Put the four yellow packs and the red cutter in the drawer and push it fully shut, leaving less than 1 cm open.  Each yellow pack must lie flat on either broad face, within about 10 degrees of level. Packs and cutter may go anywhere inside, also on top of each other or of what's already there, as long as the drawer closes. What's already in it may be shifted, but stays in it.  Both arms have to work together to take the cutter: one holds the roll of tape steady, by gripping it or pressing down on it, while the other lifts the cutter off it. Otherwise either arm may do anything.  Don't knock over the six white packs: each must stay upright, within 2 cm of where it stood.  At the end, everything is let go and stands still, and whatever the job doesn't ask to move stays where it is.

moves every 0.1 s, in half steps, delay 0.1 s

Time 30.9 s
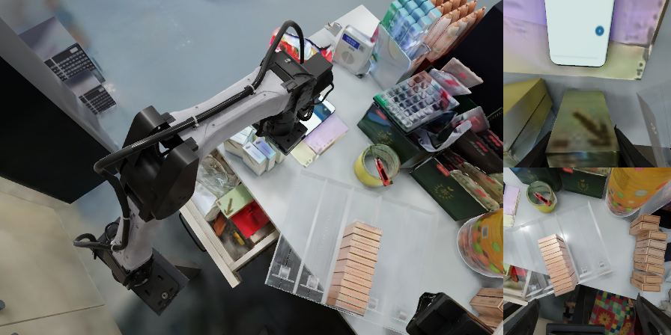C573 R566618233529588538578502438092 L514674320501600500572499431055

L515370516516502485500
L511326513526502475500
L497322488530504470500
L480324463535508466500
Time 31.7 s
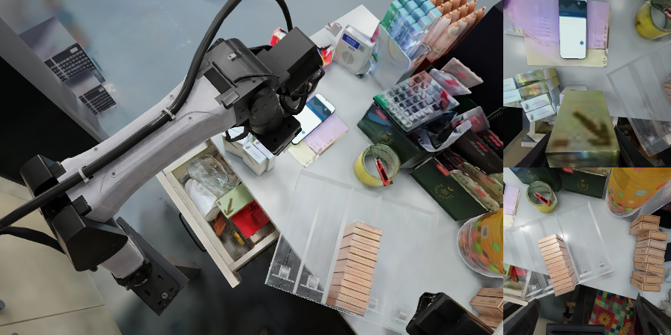C573 R566618233529588538578502438092 L509643307525595518567497426055

L439510356524528478500
L440522369526526475500
L448558402525516476500
L455588432523508475500
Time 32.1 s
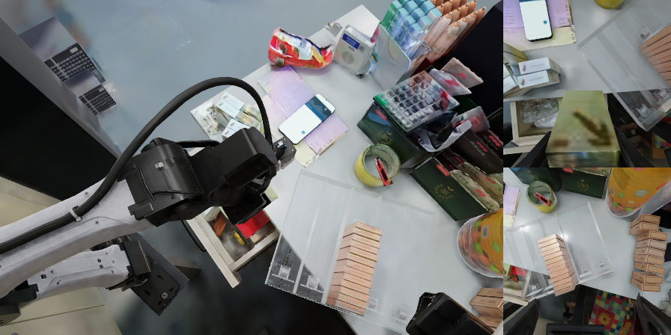C573 R566618233529588538578502438092 L500648282542588522551497414055

L466612465520500480500
L469618482517496483500
L478600493516496485500
L481582496514496488500
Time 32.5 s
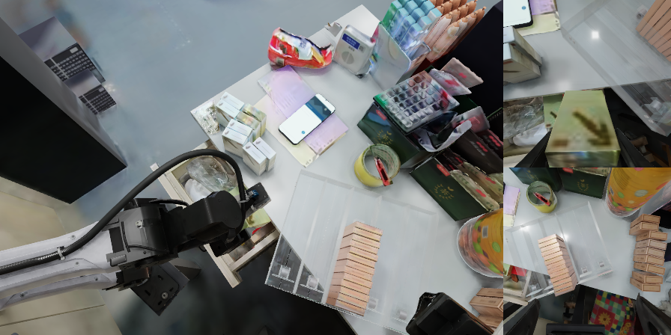C573 R566618233529588538578502438092 L496668275554580528548498412055

L488550499512496491500
L492530501510496493500
L495516504507498498500
L495512504505498504500
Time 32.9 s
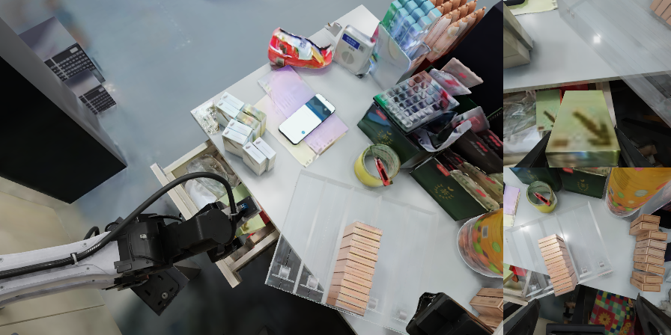C573 R566618233529588538578502438092 L493680274556577530549499413055

L499502504
L500498503
L502492504506500499500
L504490505507500498500
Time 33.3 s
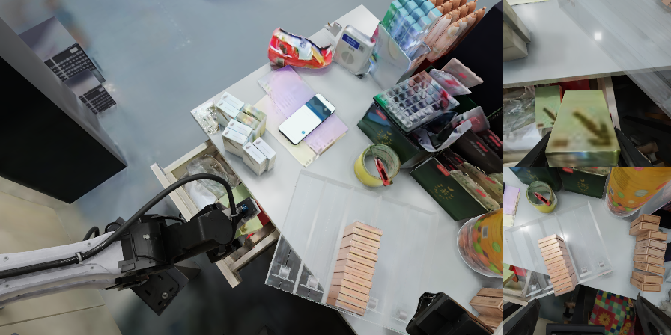C573 R566618233529588538578502438092 L493682274554579530549499413055

L504490505507500498500
L502490504507500498500
L502492504506500499500
L502492504506500499500
L502492504506500499500
L502490504507500498500
L502490504507500498500
L502490504
L503490502
